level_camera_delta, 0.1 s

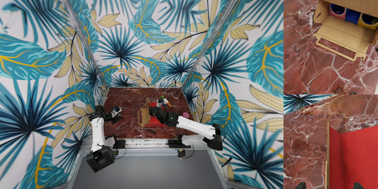R 108 640 354, -27 56 79, 91 41 2, 52. L -175 676 301, 71 56 42, 51 0 -86, 44. Camera 890, 1 78 63, 100 -2 0

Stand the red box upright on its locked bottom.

R492513509500497497501 L500500500500500500499
